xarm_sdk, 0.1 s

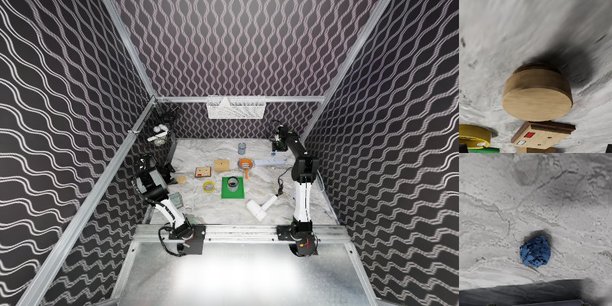R 544 -292 89, 35 -3 -94, -2 -100 2, 54. L 313 434 85, 17 -38 -91, 91 42 0, 92. Camera -126 58 887, 63 1 -78, 1 -100 -1
right.set_servo_cartesian([543.7, -292.4, 88.7, 178.8, -20.5, -0.7])
right.set_gripper_position(497)
left.set_servo_cartesian([312.8, 434.3, 84.6, -179.9, 24.6, 114.6])
left.set_gripper_position(841)

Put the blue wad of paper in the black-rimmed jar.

right.set_servo_cartesian([542.7, -290.7, 86.7, 179.3, -19.7, 0.1])
right.set_gripper_position(502)
left.set_servo_cartesian([312.8, 434.4, 84.7, -179.9, 24.6, 114.7])
left.set_gripper_position(847)
